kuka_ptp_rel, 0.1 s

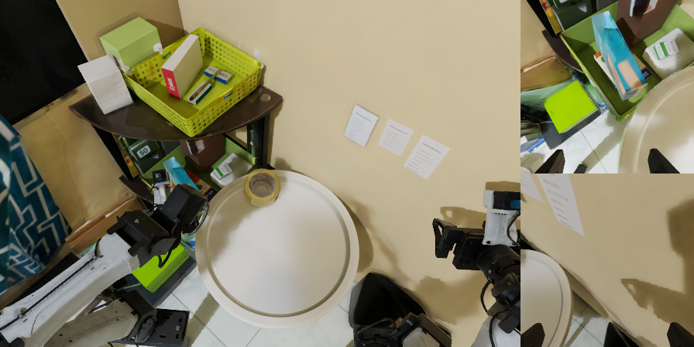R joints -42 38 64 -68 -35 -27, 188 -347 394, 83 2 -55, 2 -100 0, 94. L joints -34 57 44 -50 -31 -45, 240 255 245, 61 22 -76, 32 -95 -1, 66. Camera -83 31 960, 53 3 -84, 7 -100 1

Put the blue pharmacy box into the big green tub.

R: GRIP(94.6)
L: PTP_REL {A1 -0.01, A2 0.22, A3 -0.16, A4 0.26, A5 -0.23, A6 -0.18}
L: GRIP(66.2)
